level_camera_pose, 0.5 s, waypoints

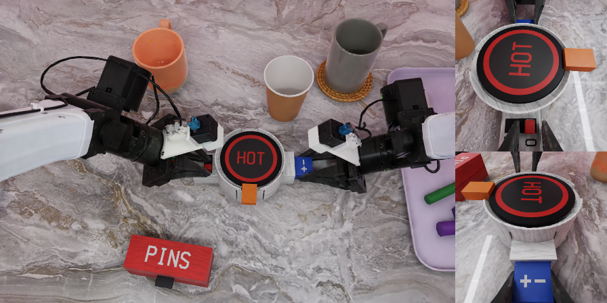R 116 702 319, -89 46 2, 1 -1 100, 34. L -58 671 311, 73 68 0, -2 2 -100, 23. Camera 723, -2 89 45, 100 2 0
R529676330411546502501499600034 L485668328573568500498502400023

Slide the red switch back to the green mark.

R529675330411545502501498600023 L486668330573568500499501400000
